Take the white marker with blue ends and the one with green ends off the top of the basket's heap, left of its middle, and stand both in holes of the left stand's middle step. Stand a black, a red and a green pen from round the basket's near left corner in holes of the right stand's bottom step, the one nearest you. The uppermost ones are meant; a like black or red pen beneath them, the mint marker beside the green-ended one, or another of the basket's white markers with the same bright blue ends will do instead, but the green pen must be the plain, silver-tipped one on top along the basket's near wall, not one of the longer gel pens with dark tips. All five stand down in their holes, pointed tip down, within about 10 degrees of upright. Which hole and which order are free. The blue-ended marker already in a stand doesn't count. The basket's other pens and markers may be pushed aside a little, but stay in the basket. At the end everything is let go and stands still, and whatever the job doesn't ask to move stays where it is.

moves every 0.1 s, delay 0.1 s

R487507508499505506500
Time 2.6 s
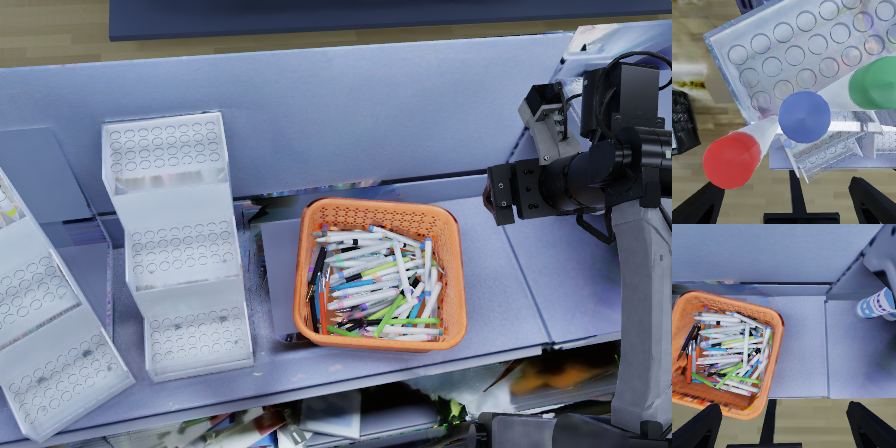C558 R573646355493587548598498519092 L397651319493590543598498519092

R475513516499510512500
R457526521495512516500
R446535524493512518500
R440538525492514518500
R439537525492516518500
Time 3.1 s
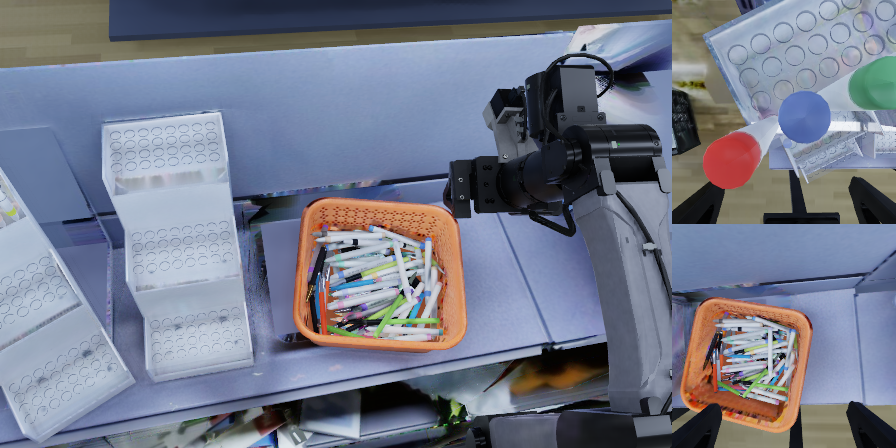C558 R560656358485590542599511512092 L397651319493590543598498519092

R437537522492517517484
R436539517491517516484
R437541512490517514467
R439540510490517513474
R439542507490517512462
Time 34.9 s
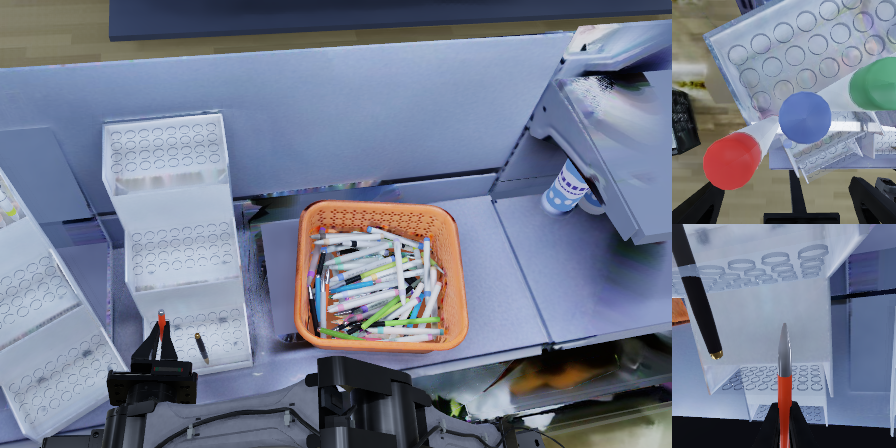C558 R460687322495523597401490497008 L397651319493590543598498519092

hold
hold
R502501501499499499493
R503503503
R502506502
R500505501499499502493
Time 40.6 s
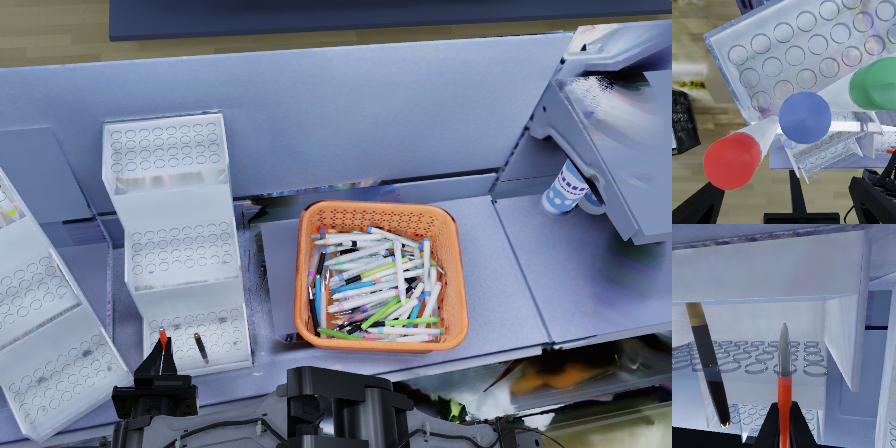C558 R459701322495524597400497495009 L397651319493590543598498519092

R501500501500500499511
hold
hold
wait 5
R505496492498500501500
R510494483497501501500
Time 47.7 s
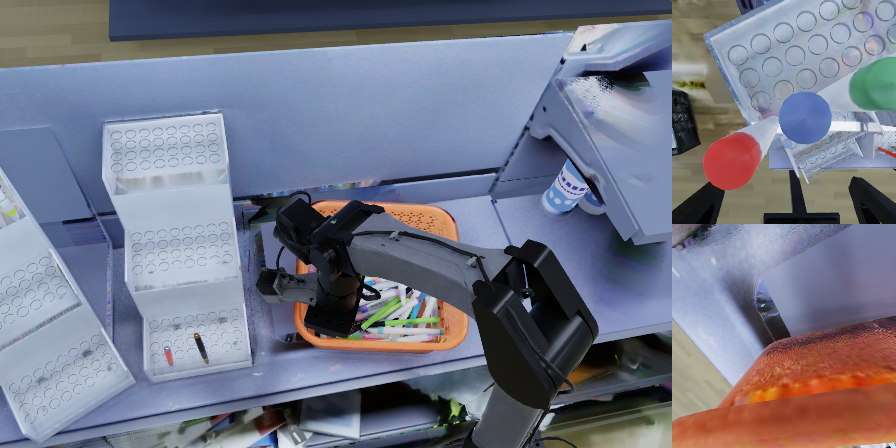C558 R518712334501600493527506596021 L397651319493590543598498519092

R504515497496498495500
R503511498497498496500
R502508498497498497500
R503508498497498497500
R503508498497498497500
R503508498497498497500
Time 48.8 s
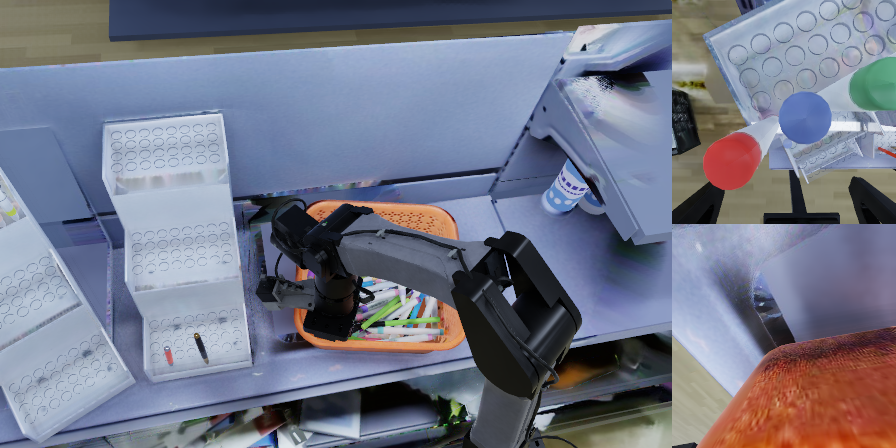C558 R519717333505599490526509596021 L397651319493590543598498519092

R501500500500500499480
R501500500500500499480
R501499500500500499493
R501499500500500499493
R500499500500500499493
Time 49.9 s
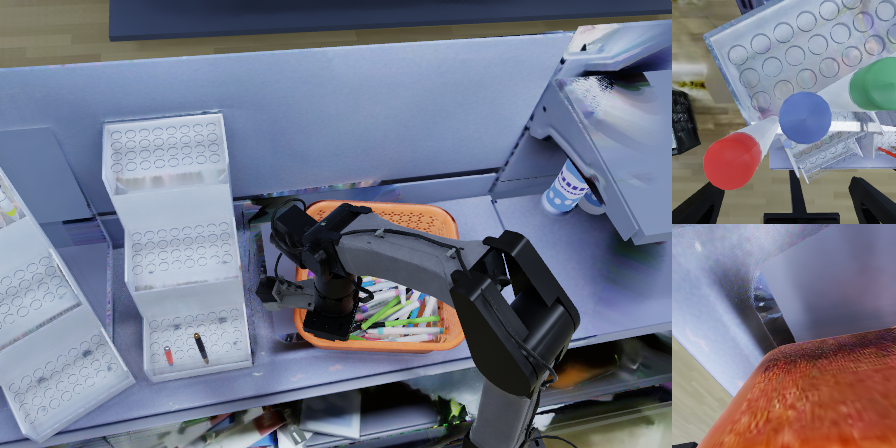C558 R519717333505599489526509596008 L397651319493590543598498519092

R513486488495500494493
R514466490495499494493
R513447494496500494493
R504436499504498499493
R497433501512497504493
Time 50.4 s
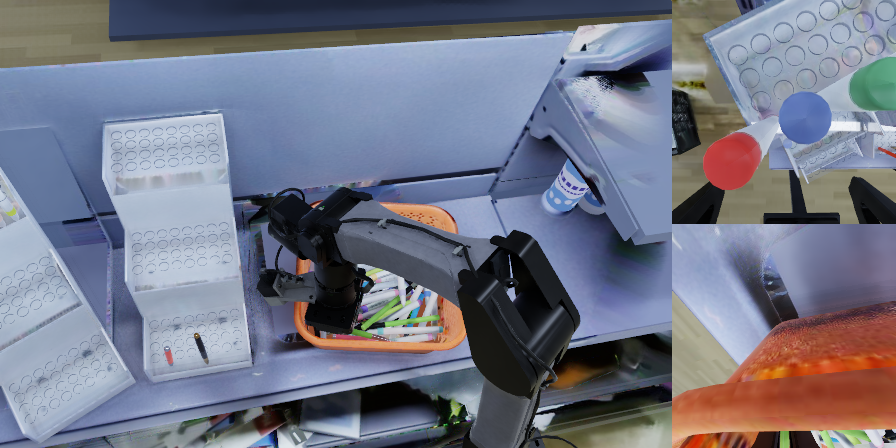C558 R520708333510599487526510596008 L397651319493590543598498519092

R493442488521493510493
R486451478528490515493
R486463464531488520493
R486474461532488524493
R481481470531492529493
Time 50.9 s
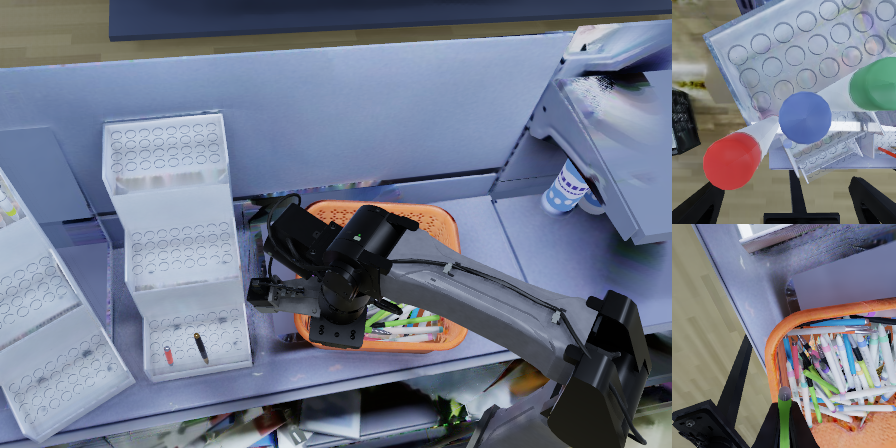C558 R517688323496599513510487599008 L397651319493590543598498519092

R474482480530495534494
R461480495528502539494
R452476503525506543494
R442469514522513546493
R437463520520517549493
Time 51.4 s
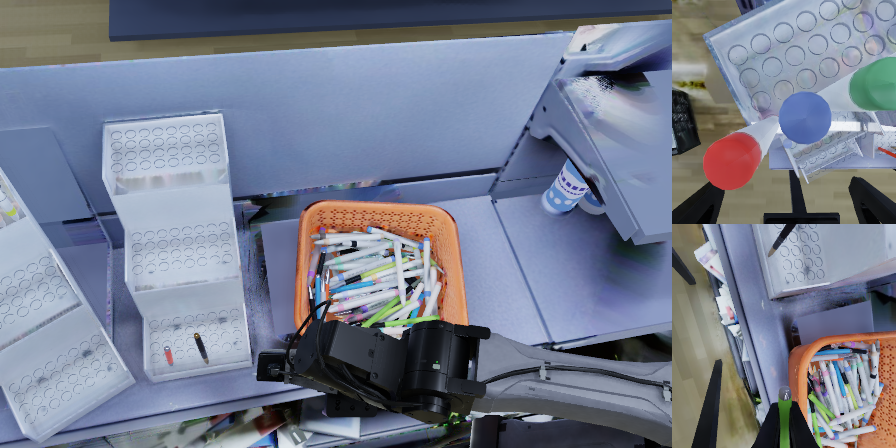C558 R511686311464584540506459591008 L397651319493590543598498519092

R436457525518521551494
R438456527515523551494
R446457525512525551494
R454456523510525551494
R466455518508525552494
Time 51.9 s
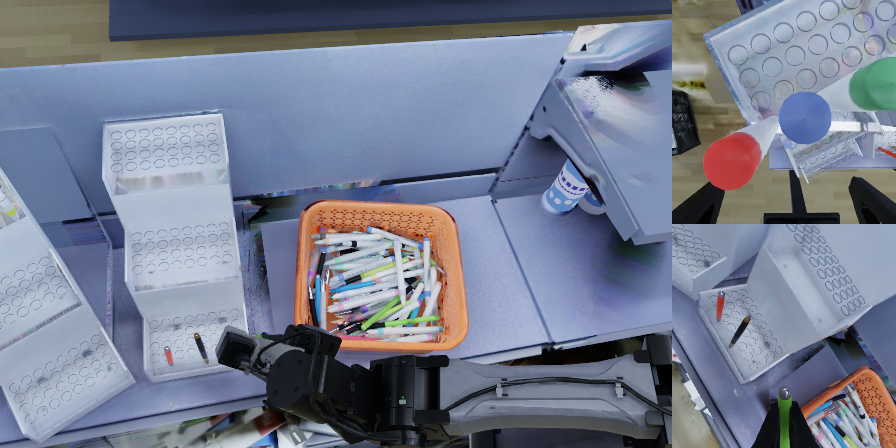C558 R492682318445555563542452577008 L397651319493590543598498519092

R475454516506525553494
R485457513504524553494
R493460511502523553494
R501466508500521551494
R507471505499520549494
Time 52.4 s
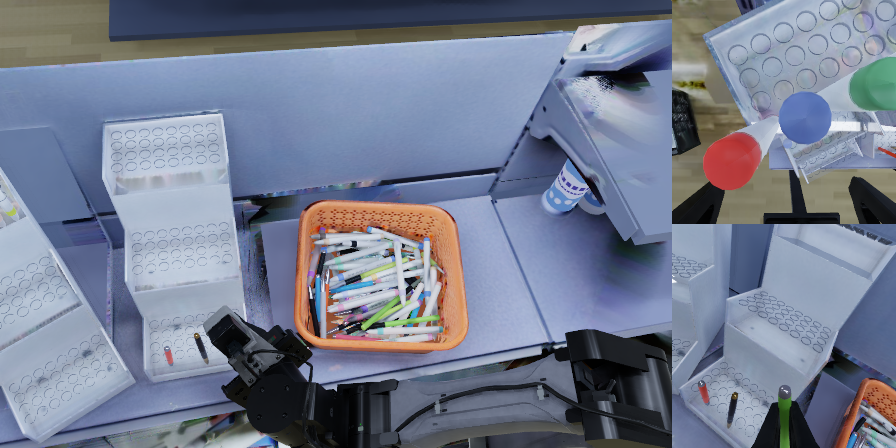C558 R483676322446524581576472559008 L397651319493590543598498519092

R510479504498516543494
R511485503497513538494
R510491503497509530494
R508495502498506525493
R506501502499503518494
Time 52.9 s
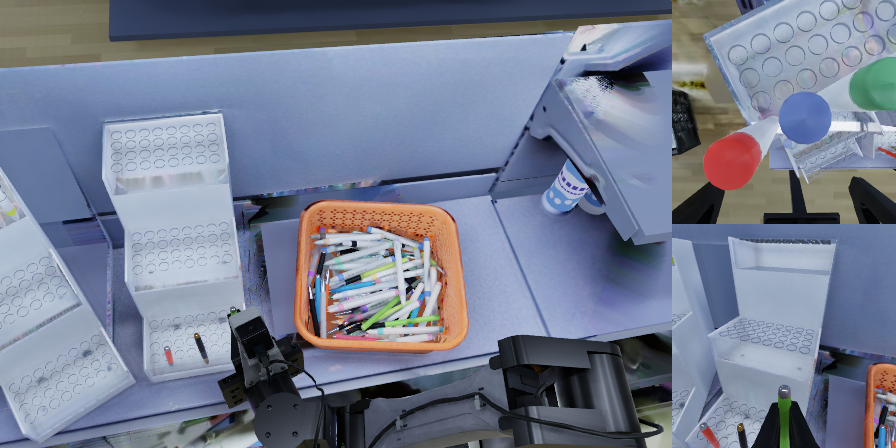C558 R484677323454509588589498546008 L397651319493590543598498519092

R505505503499502513494
R505504503499501511494
R505501504499501510494
R505499503499501509494
R505498503499501508494
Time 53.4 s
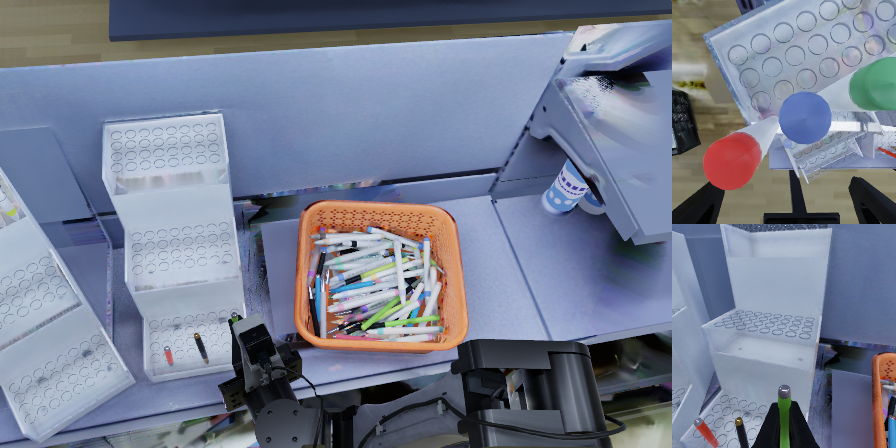C558 R484682323455508589589500545008 L397651319493590543598498519092

R506496503499501509494
R505495502499501509494
R505494502499500509494
R505493502499500509494
R505493502499500509494
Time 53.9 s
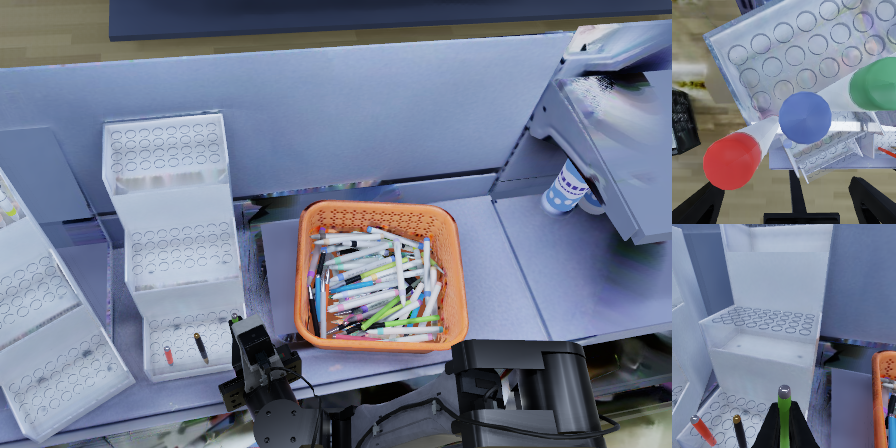C558 R484683323455508589589499545008 L397651319493590543598498519092

R505493501499500509494
R503492501499500509494
R501490500500500508494
R500491500500500507494
R500493500500500505494
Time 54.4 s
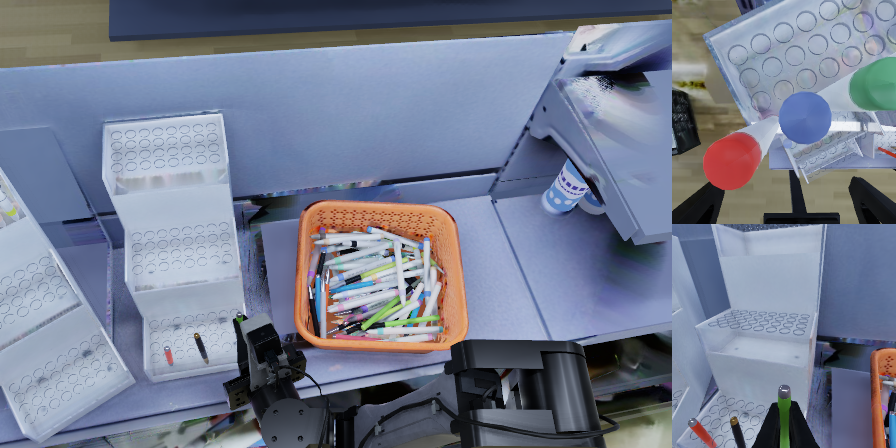C558 R485683324455507589589504544008 L397651319493590543598498519092

R500497500
hold
hold
hold
hold
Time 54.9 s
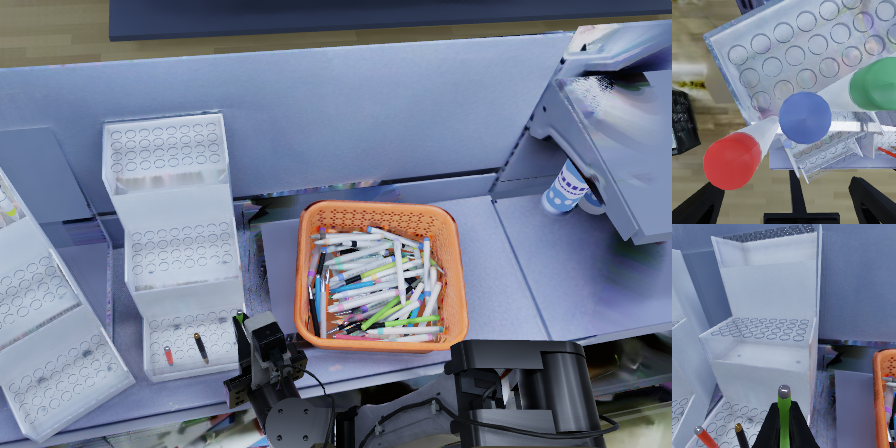C558 R485681324455505589589508544008 L397651319493590543598498519092

R500502503
R500502506500500498494
R500503505
R498506502
R496508499500498497494
R496508499500498497494
R496508499500498497494
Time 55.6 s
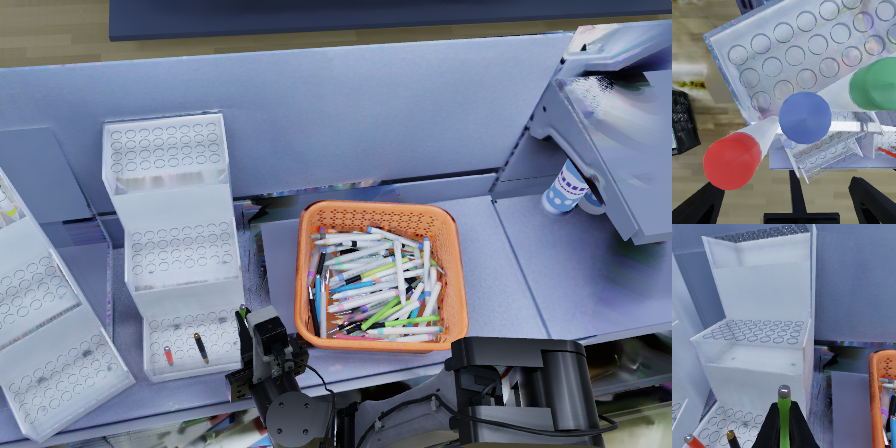C558 R486682326457505590590508543008 L397651319493590543598498519092

R497507499500498497494
R497507499
R497507499
R497506499
R498505499
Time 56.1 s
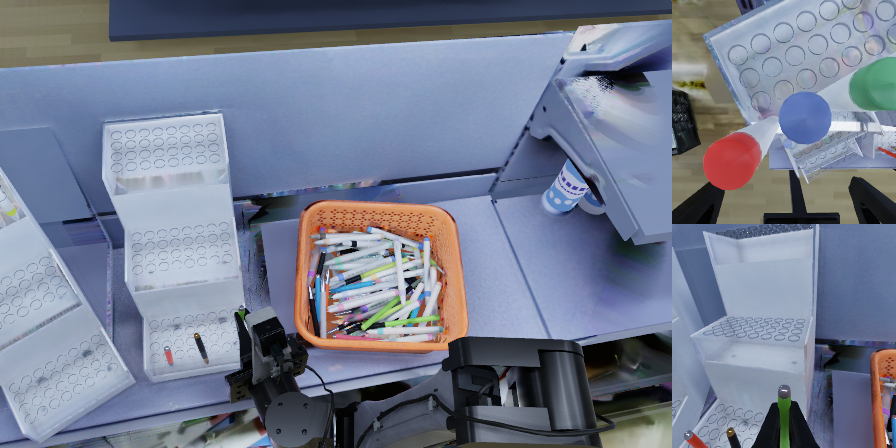C558 R486682326456506590590507544008 L397651319493590543598498519092

R498503499
hold
hold
hold
hold
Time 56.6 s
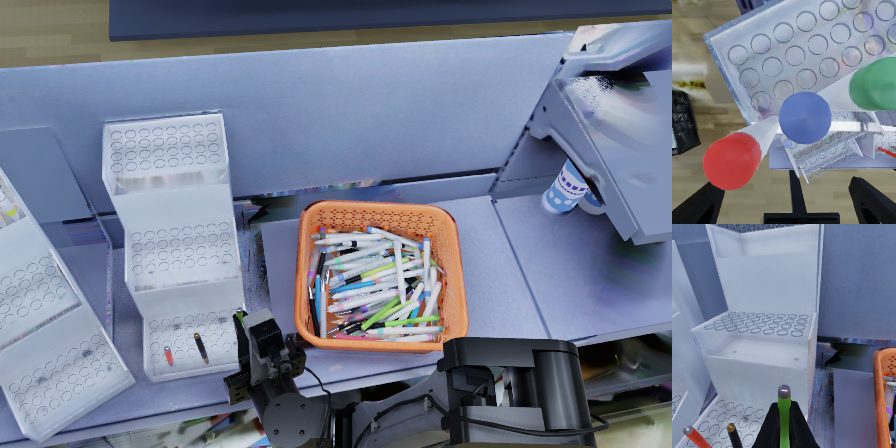C558 R485684325455506589589506544008 L397651319493590543598498519092

hold
R499503500
R498506500
R498508500
R498507500
R498506499500500500494
R498507499
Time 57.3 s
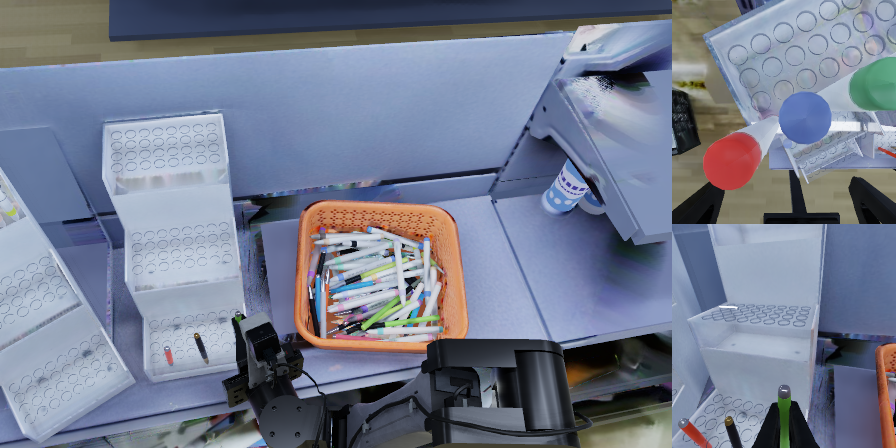C558 R484687326455507589590504544008 L397651319493590543598498519092

R498511499
R497514499500500500494
R498515499
R498512498
R498506498
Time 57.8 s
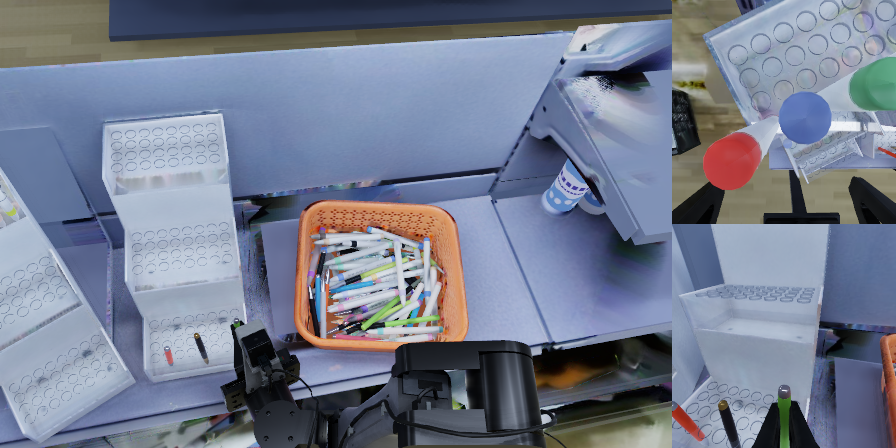C558 R484693326456509589590501544008 L397651319493590543598498519092

R499505499500500502494
R500505499
R500507499500500500494
R500508499
R500507499
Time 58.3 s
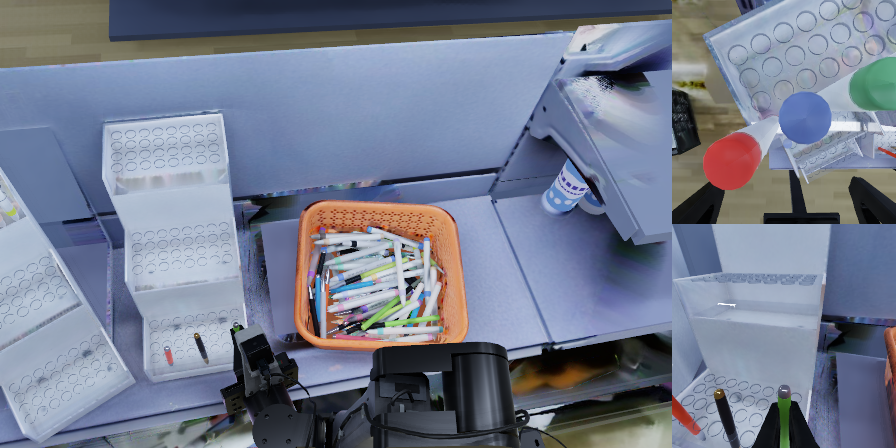C558 R483697326456509589590501544008 L397651319493590543598498519092

R500507499
R500506499500500500494
R500503499
hold
hold
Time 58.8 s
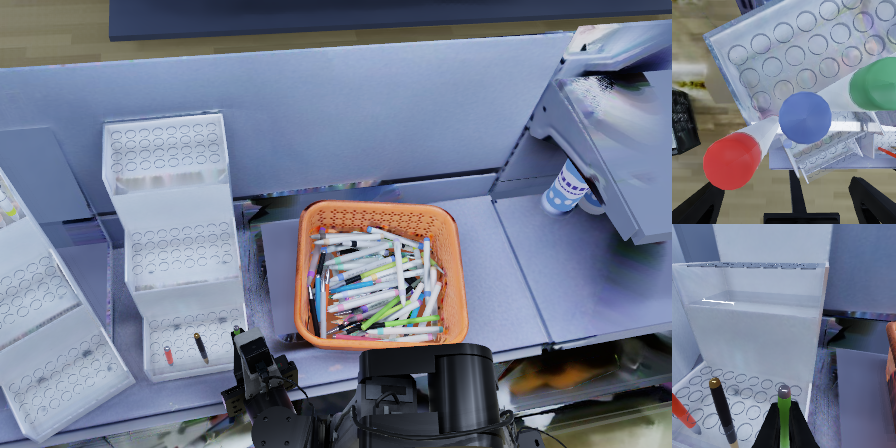C558 R483700326456509589590500544008 L397651319493590543598498519092

hold
R500500499500500501515
R500500500500500500515
R500500500500500500511
hold
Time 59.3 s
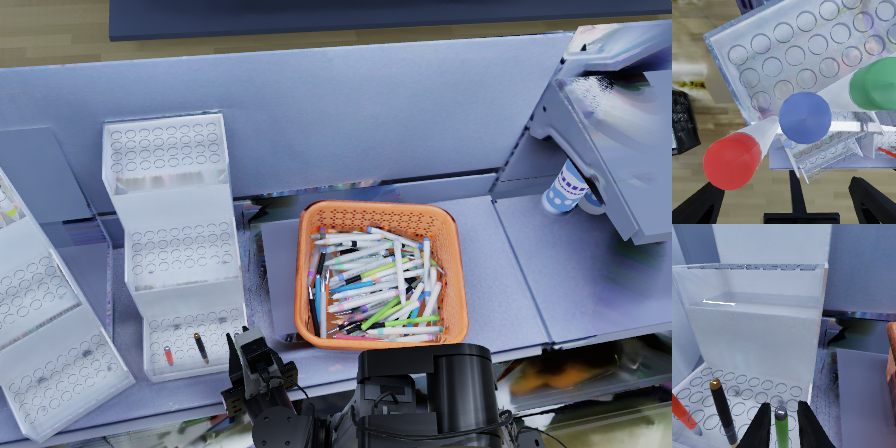C558 R483700326456509589590501544021 L397651319493590543598498519092

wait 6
R506502493499501497500
R512503486497501495500
R511501481491496495500
R509494481486494499500
R508485494477494506500
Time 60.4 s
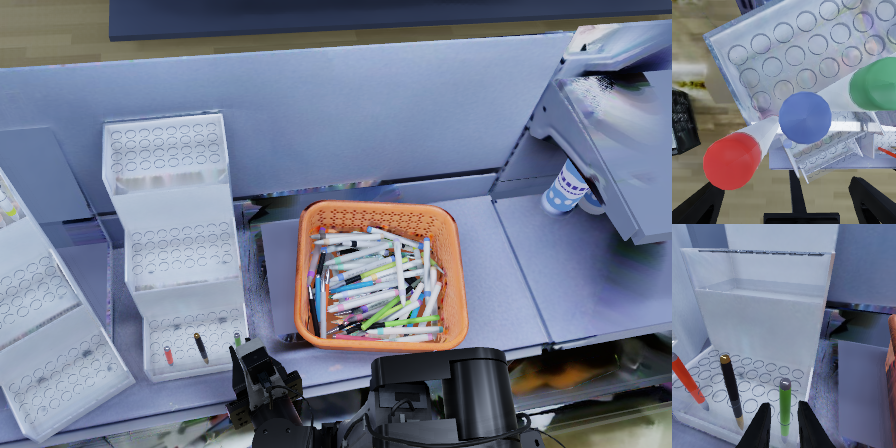C558 R485700321453514587588500547022 L397651319493590543598498519092

R509487503470494508500
R515492510468497507500
R520496514468501505500
R521502512466504504500
R523503513464507504500
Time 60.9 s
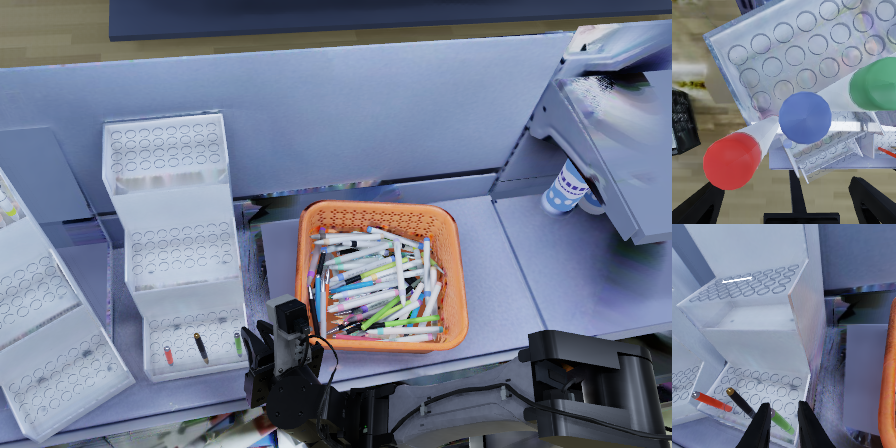C558 R490691325447532578584529545022 L397651319493590543598498519092

R526503516463511504500
R529503517463514503500
R531506517463517502500
R533507516463520502500
R534509519462524501500
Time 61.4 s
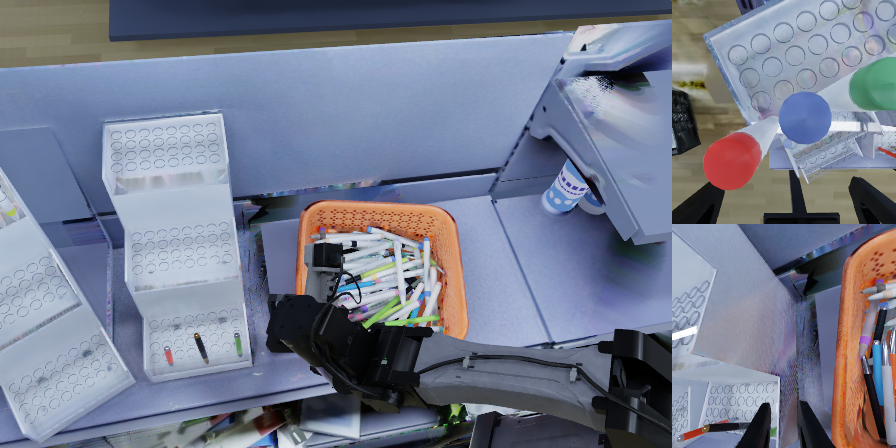C558 R499690336457560568587548513022 L397651319493590543598498519092

R534512522462527500500
R534516522462528499500
R535518517464527499500
R536514511465528500500
R535510507466528501500
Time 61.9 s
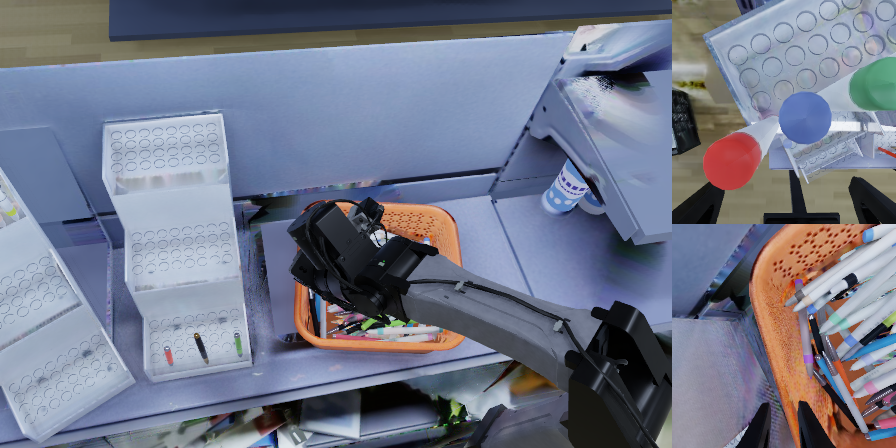C558 R511694351477584549581545461022 L397651319493590543598498519092

R535507505468529502500
R536505503469529502500
R534506501471527502500
R531505500473525502500
R526508498476521500500
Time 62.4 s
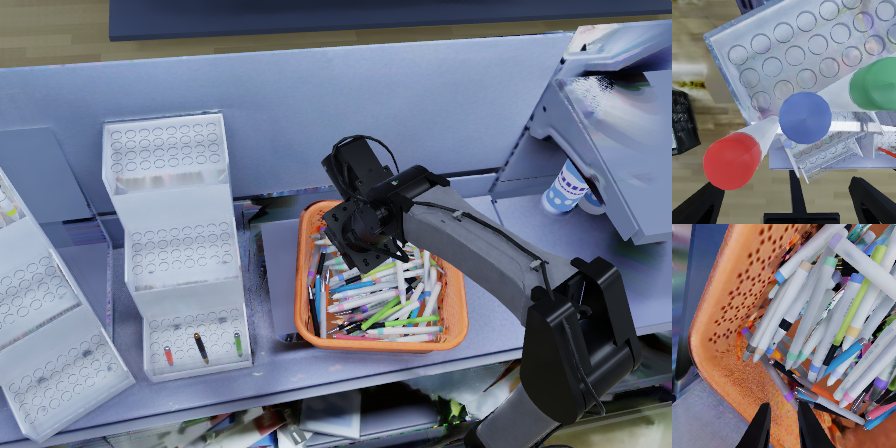C558 R523697361486595526557529423022 L397651319493590543598498519092

R522509497479518499500
R516513495482513498500
R513515494485509497500
R509512492488505497500
R507507492491503497500
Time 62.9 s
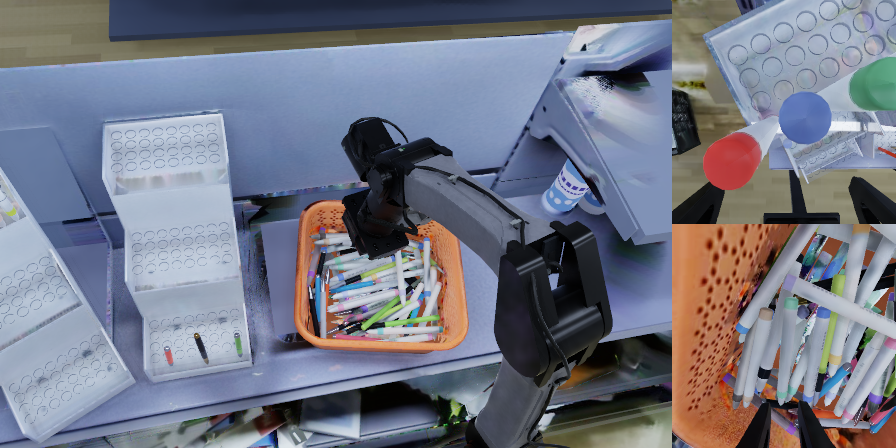C558 R530705364490599510541513410022 L397651319493590543598498519092

R506500492493502497500
R505497492494502498500
R505496492495502498500
R506496491495502498500
R506497491494502498500
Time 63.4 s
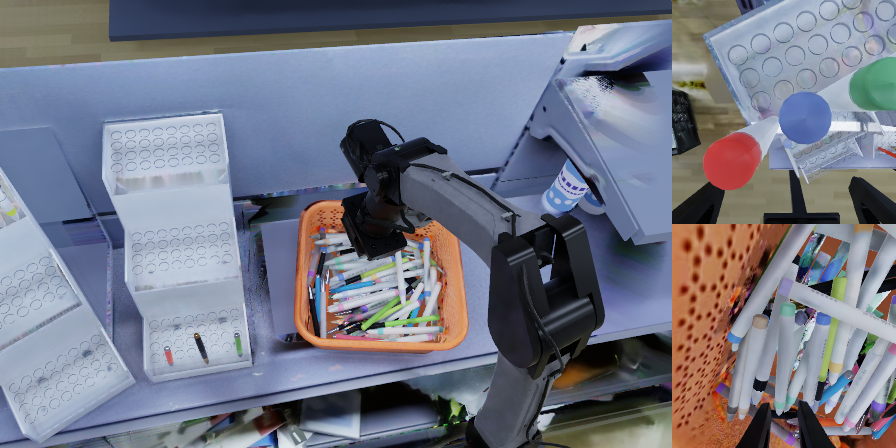C558 R530706365491599508541512410022 L397651319493590543598498519092

R506496491495502498500
R505497492495502498500
R505499492496501498500
R504499494497501498500
R502500496
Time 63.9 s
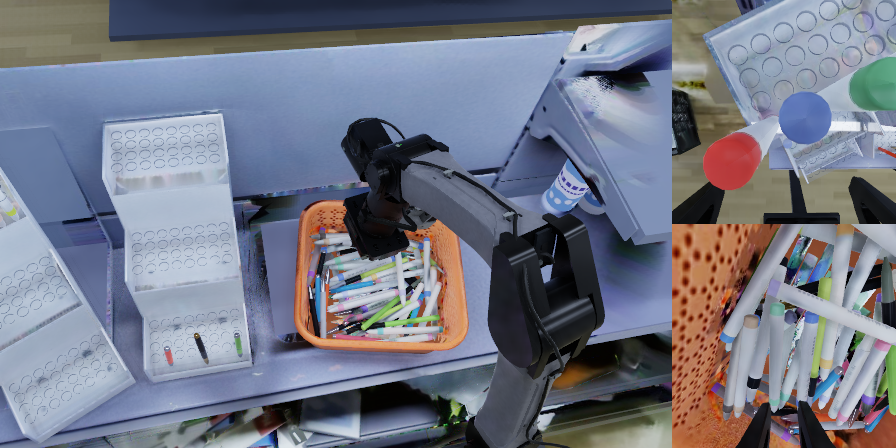C558 R531705363492600505540508409022 L397651319493590543598498519092

hold
hold
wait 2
R500503500499500500500
R500505500
R500512499497500499500
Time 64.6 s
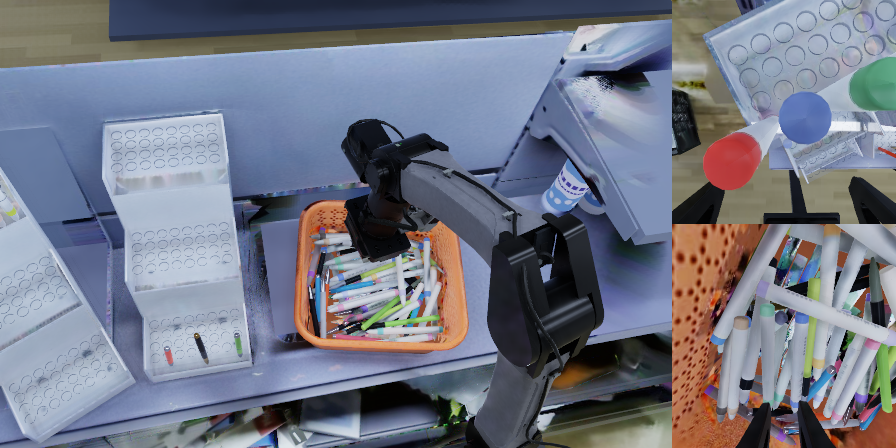C558 R531705362493600503539506408022 L397651319493590543598498519092

R501515498496500498500
R501516498495501498500
R501514498496501498500
R501511499497501499500
R501509499498501499500
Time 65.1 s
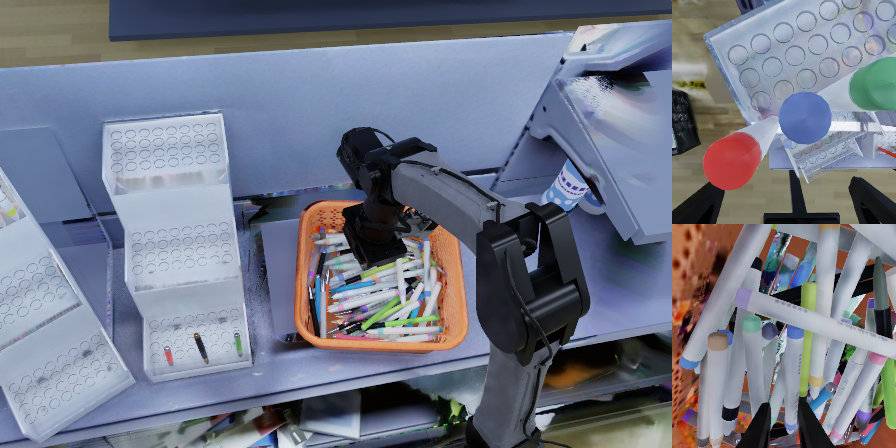C558 R532711361496600497539499408022 L397651319493590543598498519092

R501508499498500499500
R501508499498501499500
R501509499497501499500
R501507499
R500504500
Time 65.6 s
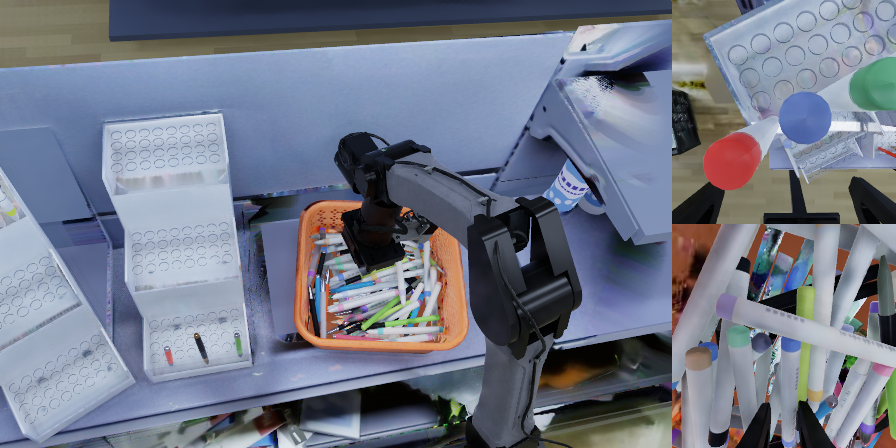C558 R532714361498600494538495408022 L397651319493590543598498519092

R500503499
R500503499
R500503499
R501503499
R501503499
R500502499
R500502499
R500502499
R500502499
R500502499
R500502499
R500502499
R500502499500500500479
R500502499500500500479
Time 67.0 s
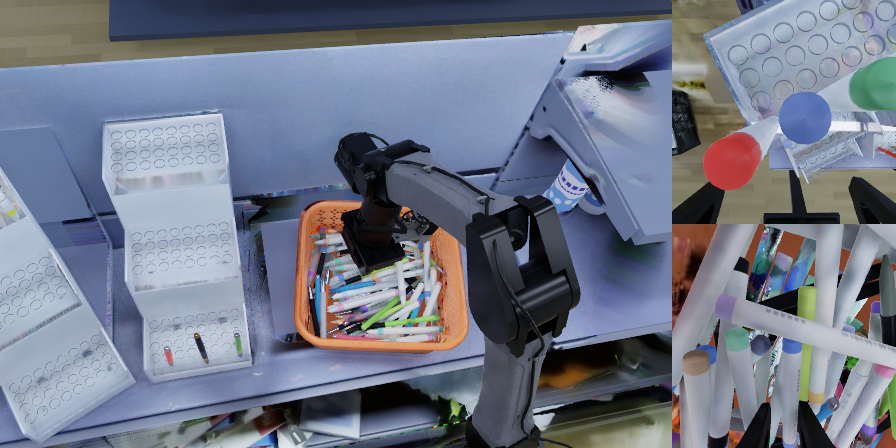C558 R532714361498600493538495408016 L397651319493590543598498519092

R500502500500500500492
R501501499500499499492
R502500499500499499492
R502500498
R501500498
R501500498
R501500498
R502500498
R502500498
R502500498
R501500498
R501499498
R502499498
R502499499
R502499499
R501499498
R504493492496500498492
R508488485493500497492
R509466484493499496492
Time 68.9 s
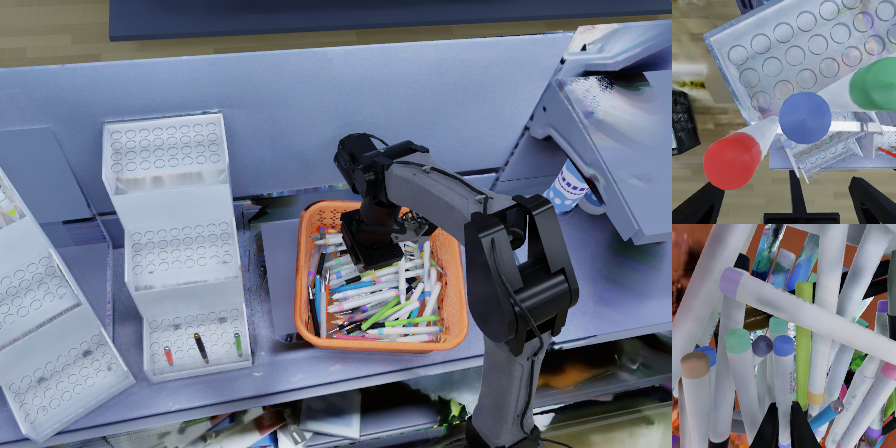C558 R531715361497600493537495407010 L397651319493590543598498519092

R509444483493498495492
R501430493501493498492
R491424509513488502492
R481432511522480505492
R472442509528473505492
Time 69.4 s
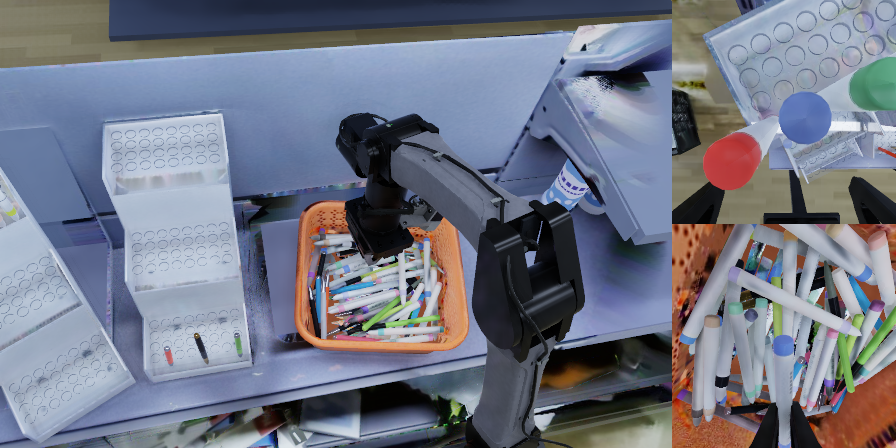C558 R532700358501600491543491410010 L397651319493590543598498519092

R468451503530469505492
R466457502531468505492
R467460501532469506492
R466459502533469507492
R464455500534469508492
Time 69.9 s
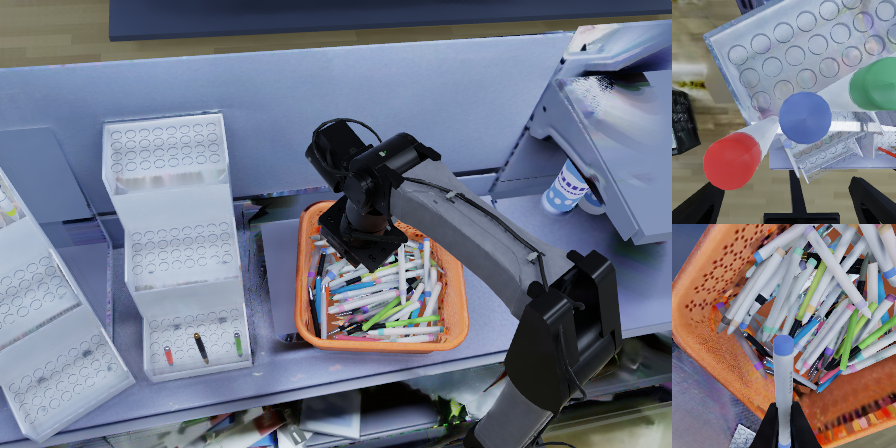C558 R523688351497599515576512436010 L397651319493590543598498519092

R462451500536469510492
R458449503537470511492
R456448505537471512492
R450445510537473512492
R446443511538475513492
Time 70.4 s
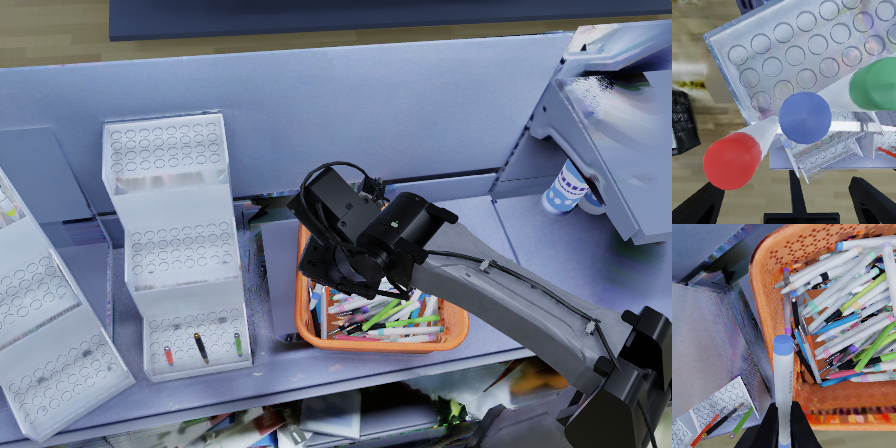C558 R513680342482590539594527479010 L397651319493590543598498519092

R440439513538477514492
R437435514539479516492
R430429515539481517492
R426427515539482518492
R421427515538485518492
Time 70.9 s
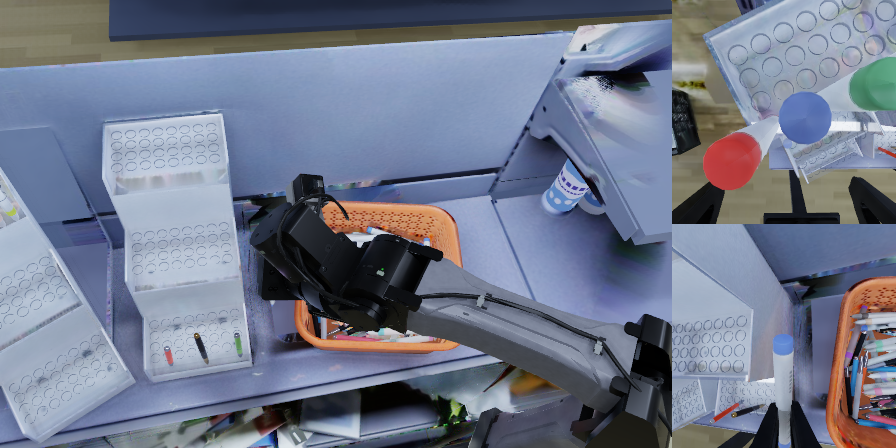C558 R492669340460570559592530526010 L397651319493590543598498519092

R417427515537487519492
R411422512538489520492
R409415509539491523492
R409412501539493525492
R413414495538495526492
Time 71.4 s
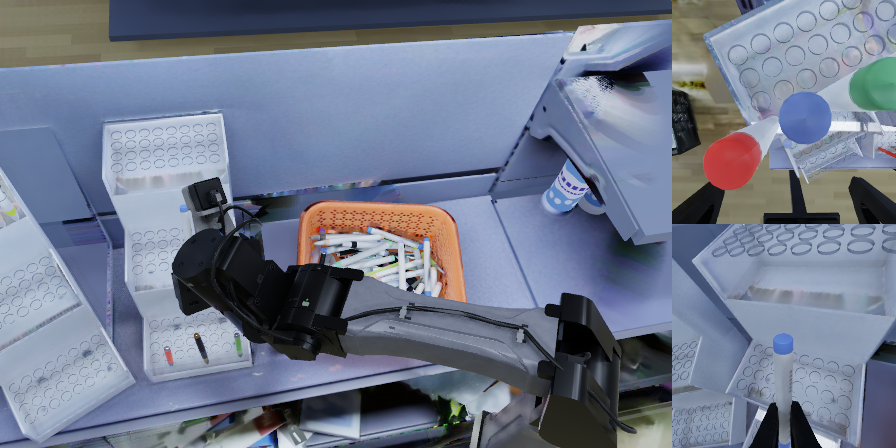C558 R466663340446549568583519552010 L397651319493590543598498519092

R419420485536497526492
R425425478533498526492
R437436474527499525492
R448445475521500525492
R462454480515501524492
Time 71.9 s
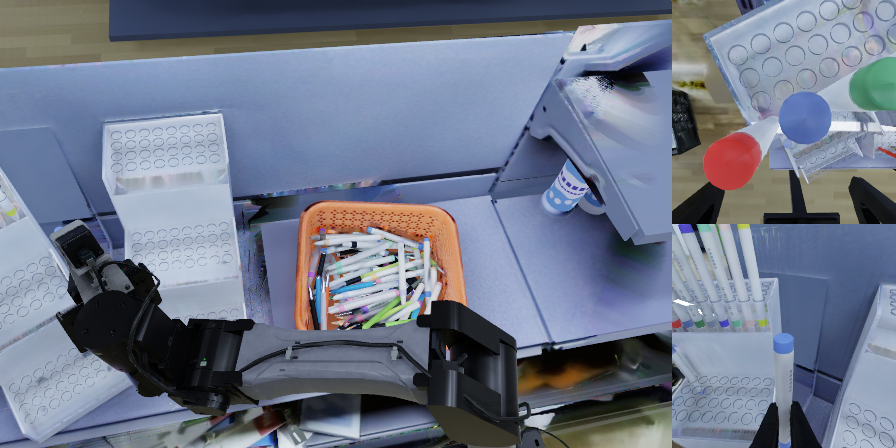C558 R436659330435521573575503566010 L397651319493590543598498519092

R470460485511501523492
R478464492506501521492
R483467497503500520492
R488465501502500519492
R490465502501501518492
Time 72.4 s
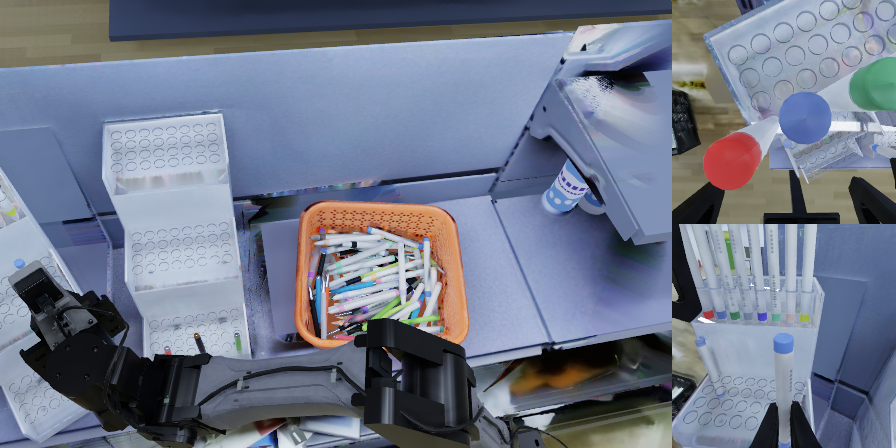C558 R427664325433513573574498567010 L397651319493590543598498519092

R491465502501501518492
R491466503501501517492
R492464503501501517492
R492463502501500517492
R491463501501500517492
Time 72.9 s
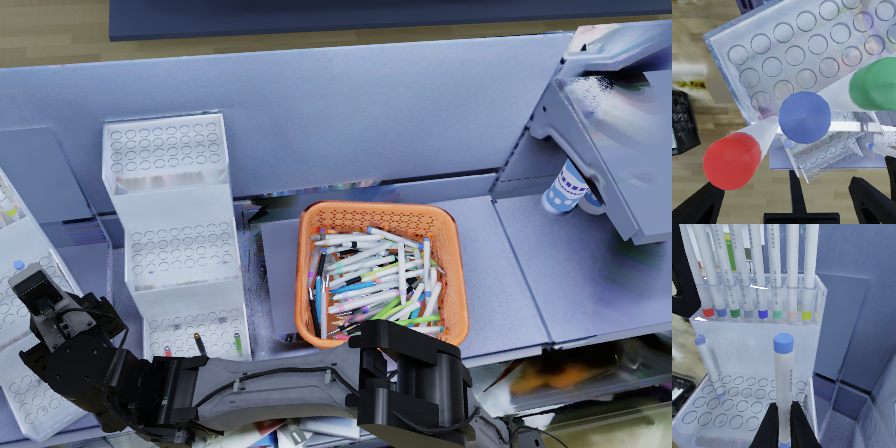C558 R427665325433512573574498567010 L397651319493590543598498519092

R491464501501500517492
R491464501501500517492
R493465501501500516492
R495470500501500514492
R498477500501500510492
R499485500501500507492
